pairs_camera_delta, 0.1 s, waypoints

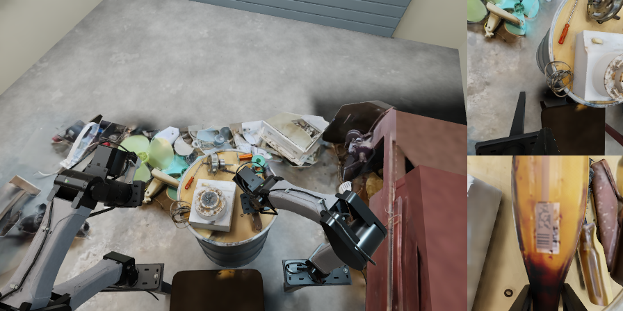R 71 174 936, -7 30 95, 98 -17 12, 31. L -269 120 763, 20 25 95, 98 -4 -19, 0. Camera 925, -2 -52 -86

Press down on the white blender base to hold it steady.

R: position x=-5 y=-3 z=-1 rotation rx=-0.4 ry=-0.8 rz=+0.4 grip=-31 | L: position x=-1 y=-3 z=-4 rotation rx=+0.6 ry=-0.3 rz=+0.4
